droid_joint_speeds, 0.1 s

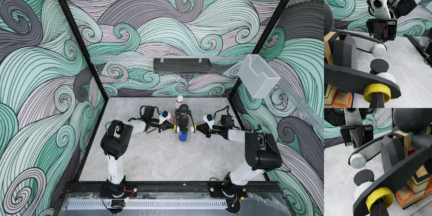R joints -4 95 41 9 -74 -33, 333 -165 131, 27 94 -20, 93 -31 -18, 0. L joints -23 112 63 13 67 25, 335 -7 138, -7 -97 -22, -99 4 15, 0. Camera -138 68 869, 66 -1 -75, 0 -100 0

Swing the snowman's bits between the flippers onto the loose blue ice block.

[-0.01, -0.02, 0.01, -0.03, -0.01, 0.00, 1.00, 0.00, -0.03, -0.01, 0.01, -0.01, -0.02, 1.00]
